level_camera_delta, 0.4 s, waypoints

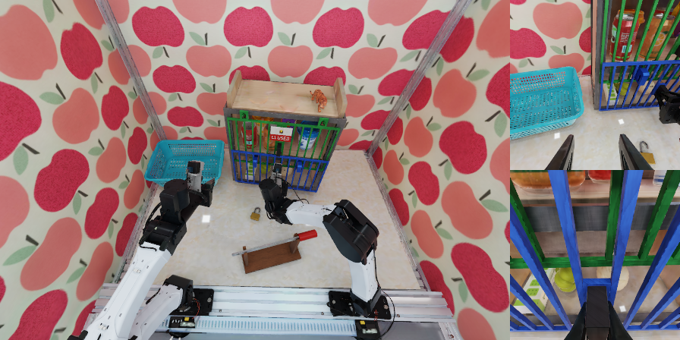R 95 735 549, 16 26 95, 99 0 -17, 17. L -165 582 416, 25 34 91, 97 0 -26, 41. Camera 867, 0 78 62, 100 0 0

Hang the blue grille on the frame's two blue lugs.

R497507506501498502483 L500500500500500500501
